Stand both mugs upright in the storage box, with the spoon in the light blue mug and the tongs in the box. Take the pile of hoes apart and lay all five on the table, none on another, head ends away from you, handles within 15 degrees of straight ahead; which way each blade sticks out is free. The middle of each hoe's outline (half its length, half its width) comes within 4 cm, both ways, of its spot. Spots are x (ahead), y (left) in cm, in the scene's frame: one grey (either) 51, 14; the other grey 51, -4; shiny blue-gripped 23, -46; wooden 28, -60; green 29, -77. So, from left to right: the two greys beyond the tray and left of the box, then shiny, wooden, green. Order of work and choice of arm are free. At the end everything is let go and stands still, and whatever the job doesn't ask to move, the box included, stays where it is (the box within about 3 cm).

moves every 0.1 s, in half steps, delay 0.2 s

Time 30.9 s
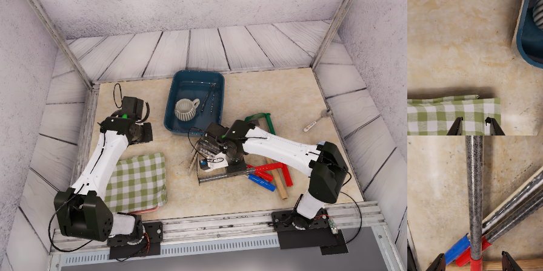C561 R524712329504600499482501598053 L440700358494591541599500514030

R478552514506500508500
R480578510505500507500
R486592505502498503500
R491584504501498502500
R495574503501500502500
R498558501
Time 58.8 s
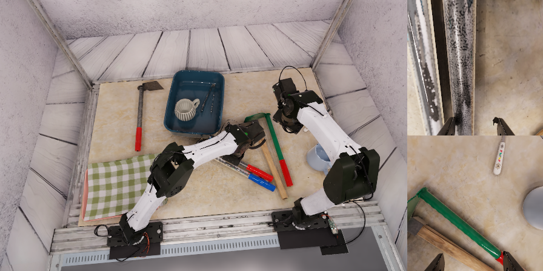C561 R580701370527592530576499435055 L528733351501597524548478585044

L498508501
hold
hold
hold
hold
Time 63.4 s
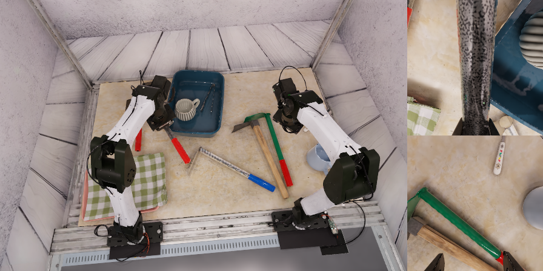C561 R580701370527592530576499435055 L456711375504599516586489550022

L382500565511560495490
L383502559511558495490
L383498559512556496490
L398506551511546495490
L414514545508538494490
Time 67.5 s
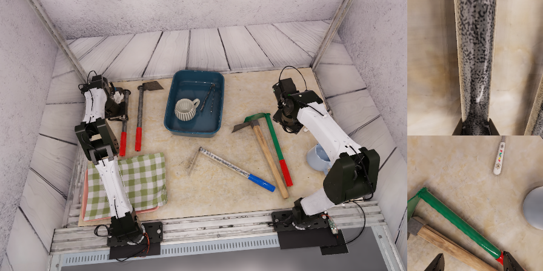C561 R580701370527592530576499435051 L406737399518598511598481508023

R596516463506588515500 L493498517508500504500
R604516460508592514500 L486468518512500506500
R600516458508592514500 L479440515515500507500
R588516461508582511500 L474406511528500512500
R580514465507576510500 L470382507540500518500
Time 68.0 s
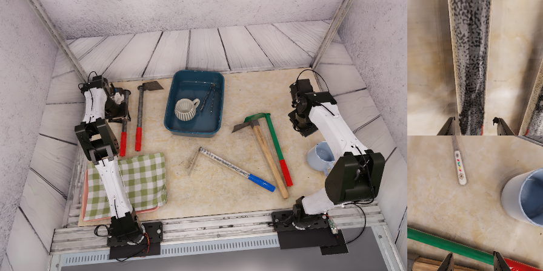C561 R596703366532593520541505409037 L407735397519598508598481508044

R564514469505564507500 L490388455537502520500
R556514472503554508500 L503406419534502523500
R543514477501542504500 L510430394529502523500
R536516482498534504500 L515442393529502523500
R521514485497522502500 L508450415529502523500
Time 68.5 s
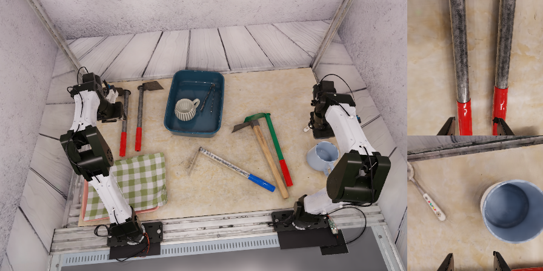C561 R611705361535593511499512401037 L410715383513597522599485506044

R512514489495514503500 L510454429526502523500
R505514494494508502500 L507462451524502520500
R503514493494506502500 L504472458519502516500
R503512493494504502500 L497480472515500514500
R503512493494504502500 L497486482512500513500
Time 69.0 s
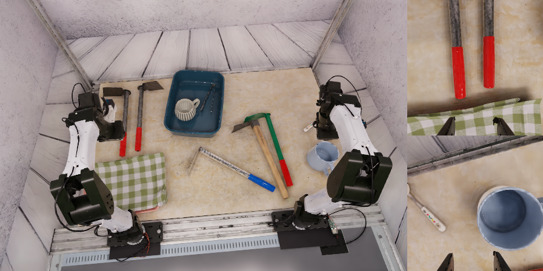C561 R614705360535593509488514402037 L416703359505594535600494504044

R503512493494504502500 L493494500510500510500
R502508496 L490502510506500508500
R500504497 L486506518505500507500
L484508519503500508500
L484508519503500508500
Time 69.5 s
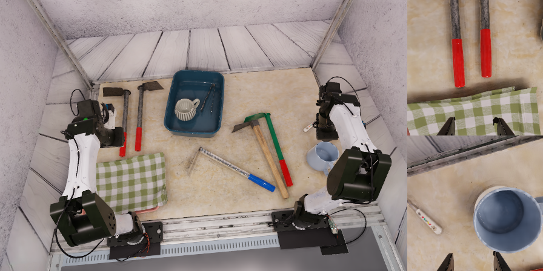C561 R614706359534594506486511402037 L418699353502592539600497503044

L484508519503500508500
L487508517503500505500
L490510514
L494510509
L498506504
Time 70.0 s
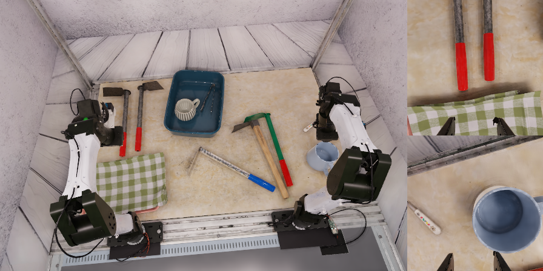C561 R614707359534594505486510402037 L417699355500591541600499503044

hold
hold
hold
R514518512504498499500
R527538525509496499500
R535560522506496498500
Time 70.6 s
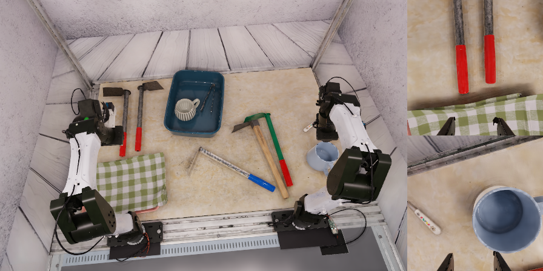C561 R614707359534594505486511402037 L417700356500591541600499502044

R534570520504494499500
R527566517503494498500
R523558515503494498500
R517548513502494499500
R514540510
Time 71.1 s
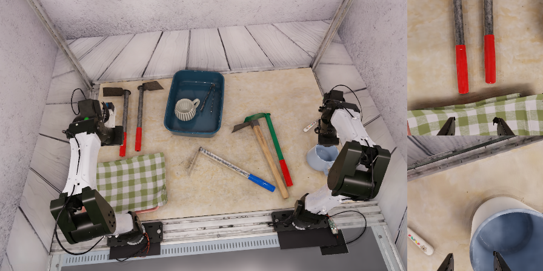C561 R620718359534594504484510402037 L417700356500591541600499502044

R509526509
R505514507
R503508508
R501506504
R500508503
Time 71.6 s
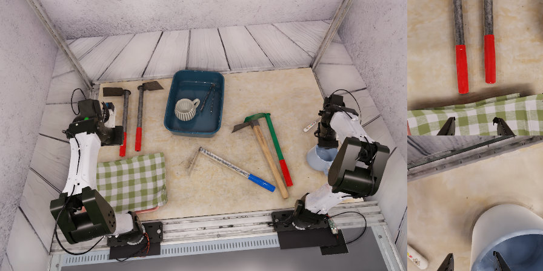C561 R622723359534594505485510402037 L417700356500591541600499502044

R498508501
R498506501
hold
hold
hold
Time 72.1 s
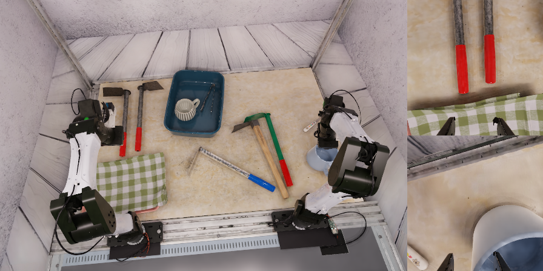C561 R622724359534594506486511402037 L417700356500591541600499502044

hold
hold
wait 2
R502500499498502501463
R502500499498502501463
R500498500500502500486
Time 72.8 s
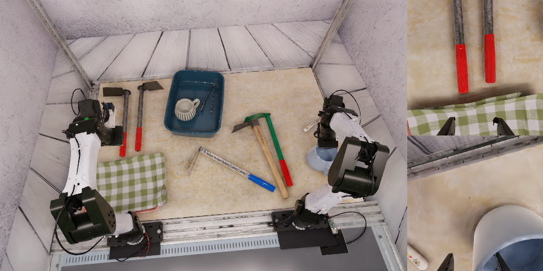C561 R622724360534594506487511401026 L417700356500591541600499502044

R500498503500502500492
R500498503500500500492
R501498502500502500492
R502498503
R502498503
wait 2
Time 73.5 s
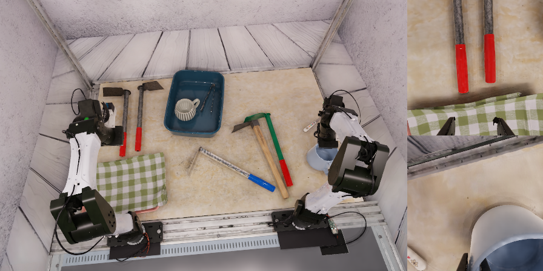C561 R622724359534594505487510401009 L417700356500591541600499502044

hold
R497470492497500500492
R494440485494498502492
R480418497498490501492
R471408508503482498492
R431420513506464498492
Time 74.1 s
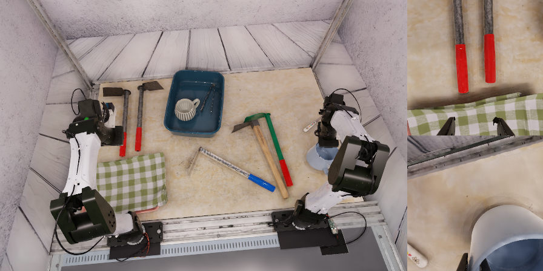C561 R622722359532595503486508401009 L417700356500591541600499502044

R394428514506448498492
R362434517507432500492
R349436522507424500492
R345438527512420499492
R345436530513418498492
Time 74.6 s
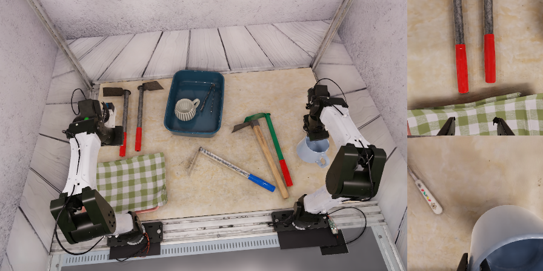C561 R603712364528595513513510401009 L417700356500591541600499502044

R344434533516416498492
R344430536517416500492
R342434537517416500492
R341444535515414497492
R339450537515414497492
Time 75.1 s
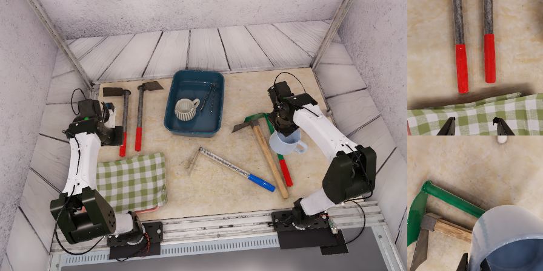C561 R573706369517595528558514419009 L417700356500591541600499502044

R336448539518412497492
R334442540522412499492
R330438541524410503492
R329436539524410503492
R329436539525410504492
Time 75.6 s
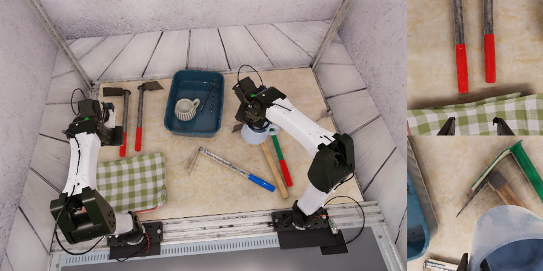C561 R540701375499594535591515461009 L417700356500591541600499502044

R331436535527410503492
R333438528525410504492
R348450525522418504492
R361462523520428503492
R391488519516444501492
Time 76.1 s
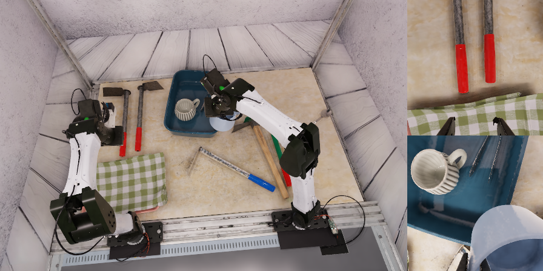C561 R503696382476591535597518519009 L417700356500591541600499502044

R412506519510458500492
R447538508501472494492
R469560505495480489492
R488568497492486486492
R492566496493488487492
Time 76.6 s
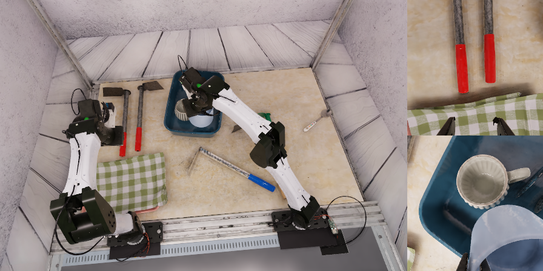C561 R484705387470591527588516544009 L417700356500591541600499502044

R488532501500490497492
R484500504508492504492
R480482507511492509492
R480478507513494511492
R486474500510494510492
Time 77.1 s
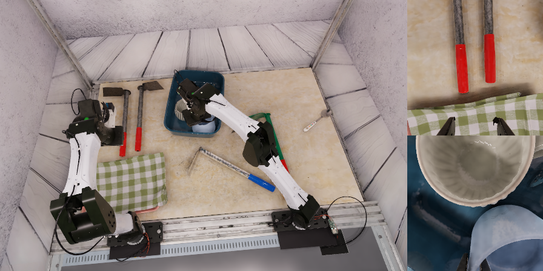C561 R486722385480596518589510545009 L417700356500591541600499502044

R488478497509494509492
R489484495507494510492
R490490493506494508492
R493496490503494505492
R495502486501494504492
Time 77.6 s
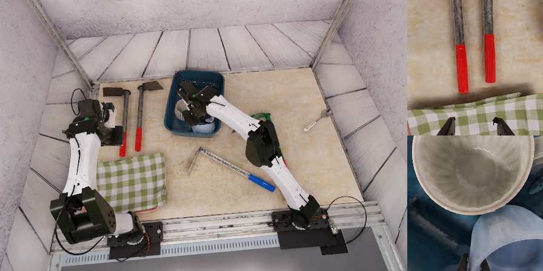C561 R485723387478595522588510546009 L417700356500591541600499502044

R495500486500494503492
R495500486498494501492
R495502486498494501492
R495500486498494501492
R495502486498494501492
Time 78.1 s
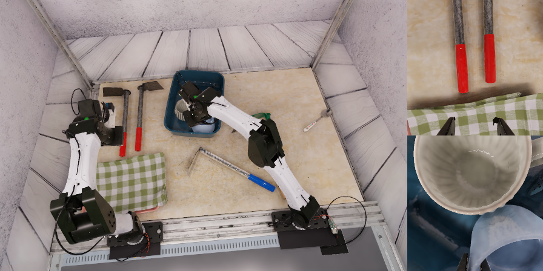C561 R485723387477594523588510546009 L417700356500591541600499502044

R495502486498494501492
R495500486498494501492
R495502486
R496502488
R496502488
R496502488
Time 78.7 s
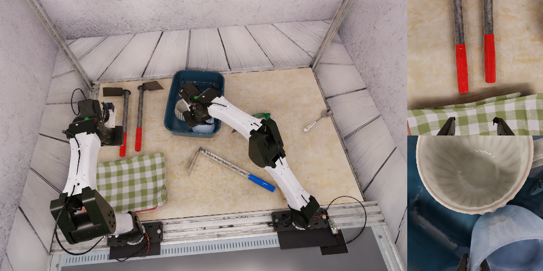C561 R485723387476594524588510547009 L417700356500591541600499502044

R496502488496498501536
R496500488496498501536
R499498491497500500524
R500490507
R501490512
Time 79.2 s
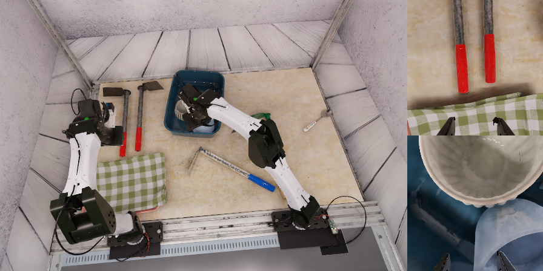C561 R485725384476595520586511549043 L417700356500591541600499502044

R503490510
R503490510
R501492512
R506462508505504504500
R511434505506504505500
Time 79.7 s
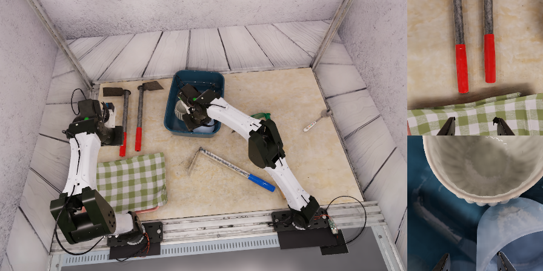C561 R485725384476595520586511549043 L417700356500591541600499502044

R529414506511512509500
R543392511519520513500
R588406513520536510500
R626434521518550504500
R656472521514558500500
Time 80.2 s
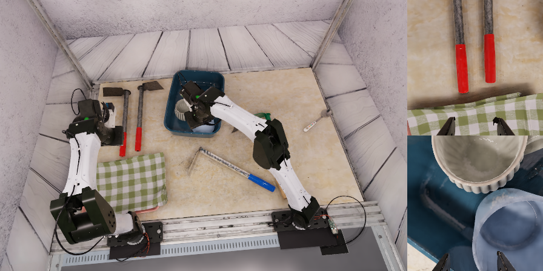C561 R489716382475594523588512545043 L417700356500591541600499502044

R665492524512562496500
R666496519514562495500
R662488519516562496500
R660484518516562496500
R662484517516562496500
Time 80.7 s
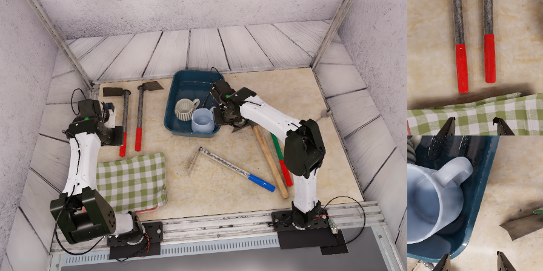C561 R520713381490595531599507512043 L417700356500591541600499502044

R665488514515560494500
R670492511516560491500
R669494509516558491500
R668494508515558490500
R668494508515558490500
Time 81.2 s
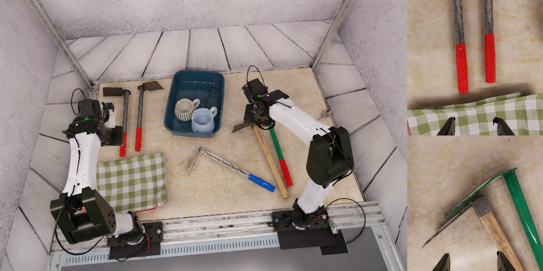C561 R553712382507593535596503474043 L417700356500591541600499502044

R670494506513558488500
R664496503512556486500
R660496501512554486500
R643496501512548486500
R631496504512544489500
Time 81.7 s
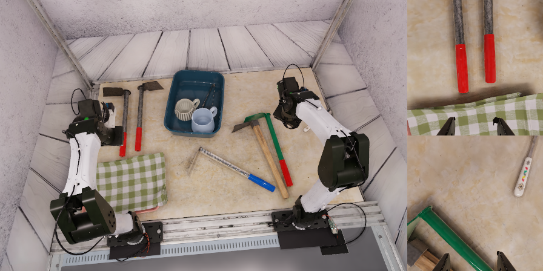C561 R583713383523591533582500442043 L417700356500591541600499502044

R595512506512532489500
R567530508510522490500
R538548502504512492500
R520558493498506494500
R514544495497504495500
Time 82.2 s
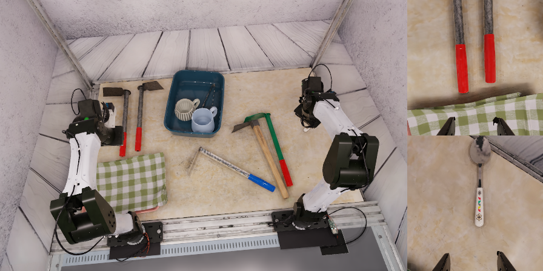C561 R606714383535589531563501423043 L417700356500591541600499502044

R513526498498504494500
R514514502501504494500
R513510501501504494500
R512512499501504494500
R513512498500504493500
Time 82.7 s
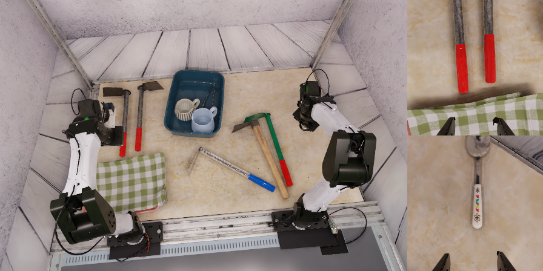C561 R607719383535589529563500423043 L417700356500591541600499502044

R512512496498504494500
R509510496
R506504498
hold
hold
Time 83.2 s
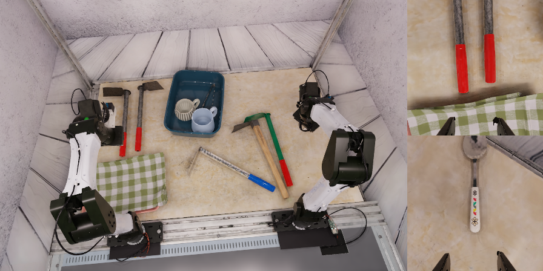C561 R608720383538588529562499422043 L417700356500591541600499502044

hold
hold
R510520517503498500500
R521540536507496500500
R531562539506496501500
R531572539504494502500
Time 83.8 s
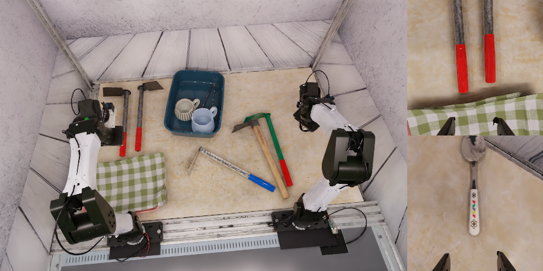C561 R609721384539587529561499421043 L417700356500591541600499502044

R524562537504492502500
R517554534504492502500
R510542527502492503500
R508536521502494503500
R502522516501494504500
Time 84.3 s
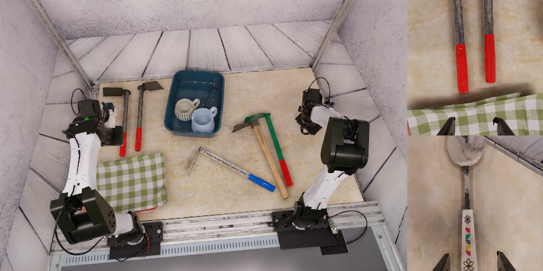C561 R617736387540587527560497420043 L417700356500591541600499502044

R495510513503492505500
R490504510502492506500
R490504507501492504500
R490504507501494504500
R492504506501494504500
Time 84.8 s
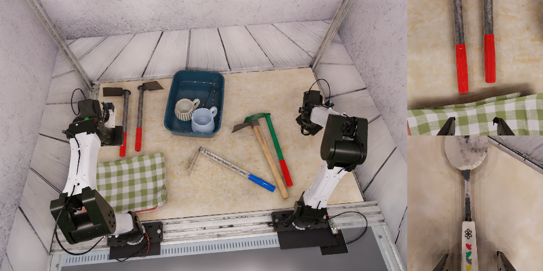C561 R618739389540587528560498420043 L417700356500591541600499502044

R491504504500494503500
R494504502
R496502501
R497502500
R497502500
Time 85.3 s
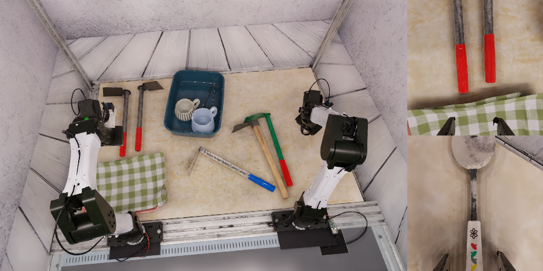C561 R617739390539588529562499421043 L417700356500591541600499502044

R499502498
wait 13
R499502498498500501460
R499502498498500501460
R499502496497502500479
R501502494497502500486
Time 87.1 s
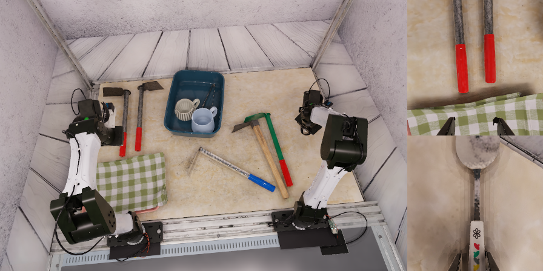C561 R617739390538588530562500422018 L417700356500591541600499502044

R501502494497502500486
R504502495497502500486
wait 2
R488474487496502501490
R474448477491504504490
R445422478498502511490
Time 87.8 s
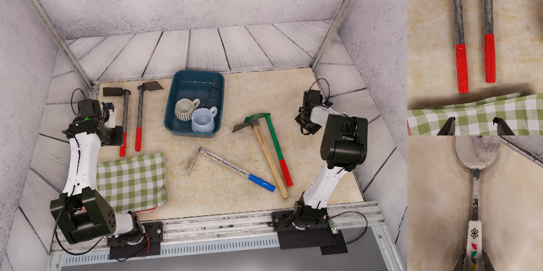C561 R617739390538588529562499422015 L417700356500591541600499502044

R417398491511500519490
R380386495523496528490
R360382500528496536490
R343386494529494543490
R338394491524494547490
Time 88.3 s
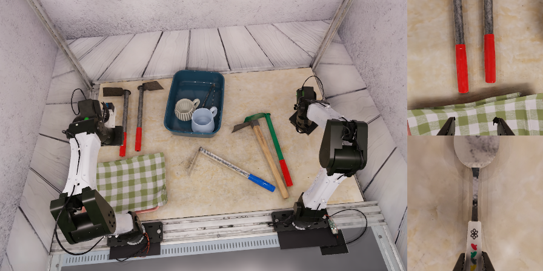C561 R603731384529593524564500423015 L417700356500591541600499502044

R335394490521494549490
R333394490519496550490
R331392488516496553490
R332390485511494553490
R332388482507494554490
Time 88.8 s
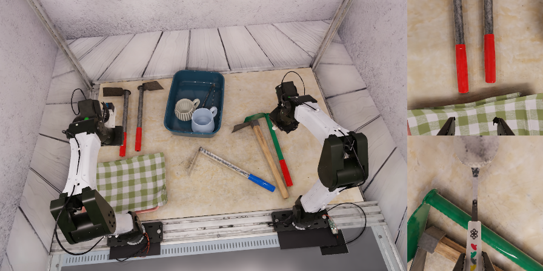C561 R572717379503596529567520428015 L417700356500591541600499502044

R331388481504494554490
R330392476497492551490
R331398474492490550490
R333408472483490549490
R333414467479488547490
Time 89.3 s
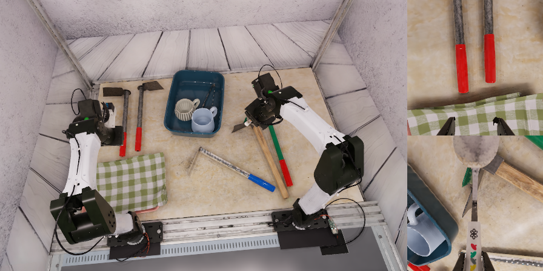C561 R540701375474593526564537433015 L417700356500591541600499502044

R336412463474488543490
R336408457471486543490
R348410466475486537490
R363416473480486534490
R392442486488490528490
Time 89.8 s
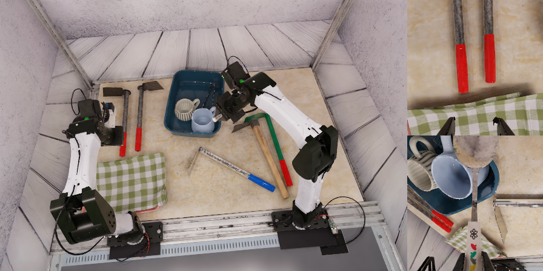C561 R507689371452587509562540433015 L417700356500591541600499502044

R417466493495492523490
R451502493496494515490
R467520499500496510490
R475530503504498512490
R475532506508498514490
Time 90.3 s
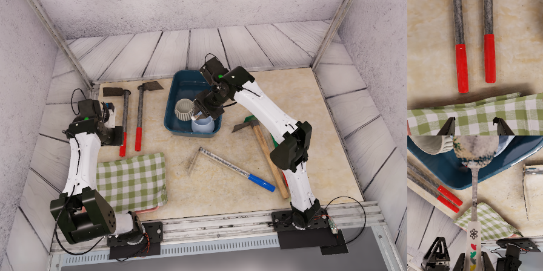C561 R490688369445583497562539432015 L417700356500591541600499502044

R478526514512496516490
R484512516513496518490
R492506523512496516490
R496506532512498516490
R502504533509498516490
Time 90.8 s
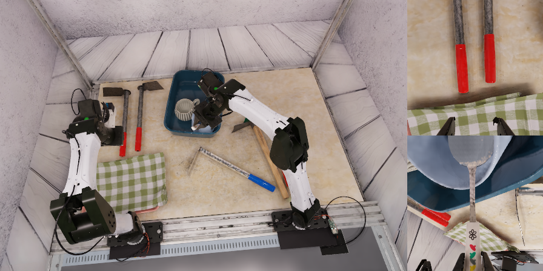C561 R490705370447585494563534431015 L417700356500591541600499502044

R504514529505498511490
R497502520505498511490
R491494511507496510490
R488486504507496510490
R488484504507496510490
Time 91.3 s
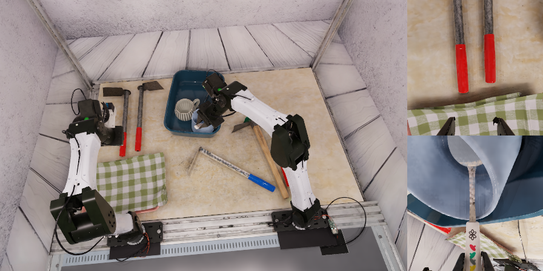C561 R492711374446584495562536430014 L417700356500591541600499502044

R488482504506496508490
R490482503506496508490
R491482504506496508490
R492484506506498508490
R493484505505498507490
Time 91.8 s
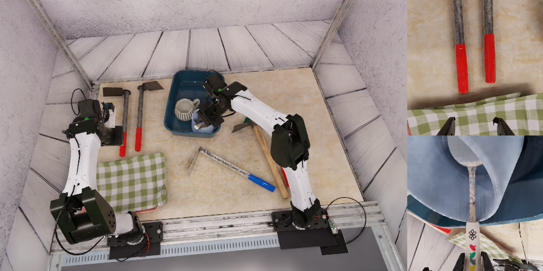C561 R492711374445583495562537430014 L417700356500591541600499502044

R495484503503500505490
R497484502
R498486501
R498486501
R500488503
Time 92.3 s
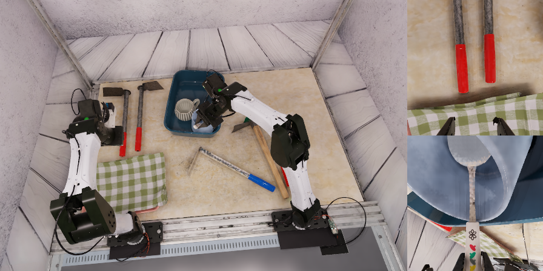C561 R491711375443582495562538431014 L417700356500591541600499502044

R501488502
R500488500
R498488501
R498490501
R500492503
R500494503
R498496501
R500496500
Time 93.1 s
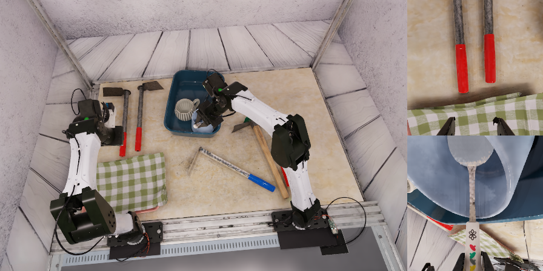C561 R491710375443582496561540432014 L417700356500591541600499502044

hold
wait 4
R500500500500500500538
R500500500502500499538
R500500500500500500529
hold
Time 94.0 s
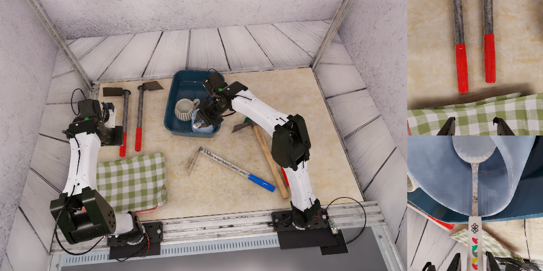C561 R491709375442582496561540432037 L417700356500591541600499502044

R501504502
R500506500
R500506500
R500506500
R500506500
R523480491499496496500
R544456483498494494500
R572444488515486490500
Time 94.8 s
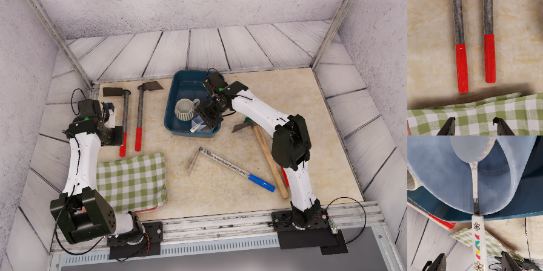C561 R491709375442582496561540432052 L417700356500591541600499502044

R593438500530480486500
R629474494539468475500
R655524483541460461500
R675564473536452447500
R679574475534446444500
